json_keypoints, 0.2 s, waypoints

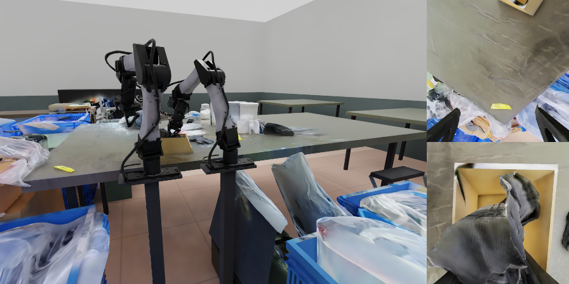R 338 34 75, -3 40 -91, 100 -5 -6, 55. L 255 244 195, 35 18 -92, -84 -37 -40, 92. Camera -816 211 344, 91 -33 -25, -34 -94 0
{"right": {"points": [342.2, -14.7, 185.2, 301.0, 35.5, 77.6, 375.5, 31.9, 73.3]}, "left": {"points": [212.3, 221.7, 305.1, 207.6, 223.1, 172.8, 301.7, 264.2, 217.1]}}

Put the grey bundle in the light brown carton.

{"right": {"points": [342.9, -2.0, 179.4, 323.9, 27.5, 63.3, 359.3, 24.0, 62.0]}, "left": {"points": [212.4, 221.8, 305.1, 207.7, 223.1, 172.8, 301.7, 264.2, 217.0]}}
